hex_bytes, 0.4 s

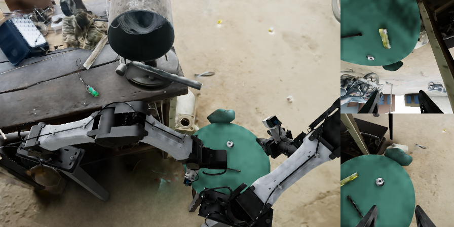R 364 887 383, -38 67 63, 83 -5 56, 56. L 113 905 333, 21 84 49, -92 0 39, 55. Camera 785, 0 88 48, 100 0 0

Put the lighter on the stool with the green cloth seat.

8008008008008008006618067FE8088008008006A8
